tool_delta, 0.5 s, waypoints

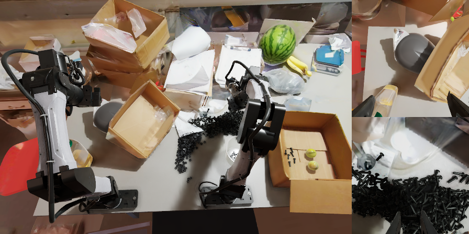R 253 768 558, -14 95 27, 93 3 37, 24. L -328 553 439, -4 88 48, 100 1 6, 92. Camera 865, -2 83 55, 100 2 0

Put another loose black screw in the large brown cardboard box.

R422560379488494515495 L500500500500500500500
